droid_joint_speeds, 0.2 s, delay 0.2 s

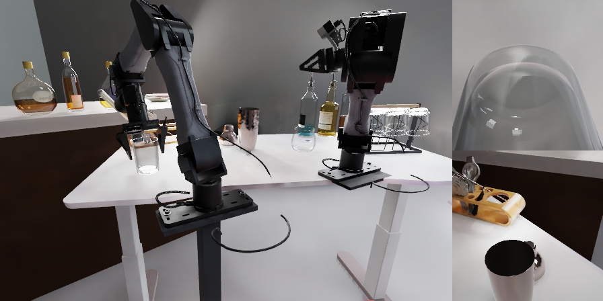R joints -55 42 57 -81 -76 -66, 193 -210 308, 85 49 -21, 50 -87 -1, 92. L joints 16 112 85 -81 0 10, 272 313 64, -33 -8 -94, 11 -99 4, 91. Camera -427 393 276, 86 -42 -30, -44 -90 0

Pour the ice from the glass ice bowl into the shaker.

[0.00, 0.00, 0.00, 0.00, 0.00, 0.00, 0.00, 0.00, 0.00, 0.01, -0.01, 0.00, 0.00, 0.00]
